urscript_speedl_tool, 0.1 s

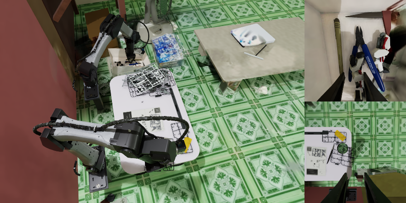R 36 729 207, 39 92 9, 23 -1 -97, 39. L -173 1150 1111, -10 99 -3, 29 0 -96, 42. Camera 1223, 0 85 53, 100 0 0

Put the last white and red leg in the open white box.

speedl(in_tool([0.000, 0.000, 0.000, 0.00, 0.00, 0.00]), a=5) # right
rq_move(147) # right
speedl(in_tool([-0.003, 0.007, -0.132, 0.00, 0.00, 0.00]), a=5) # left
rq_move(139) # left
